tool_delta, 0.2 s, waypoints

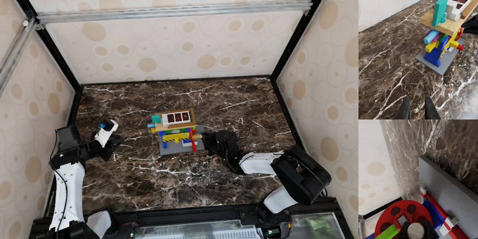R 113 853 459, -46 49 74, 5 85 -53, 15. L -233 726 376, 59 53 61, 72 0 -69, 19. Camera 927, 0 84 54, 100 0 0

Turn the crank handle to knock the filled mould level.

R474489493517491502498 L500500500500500500499
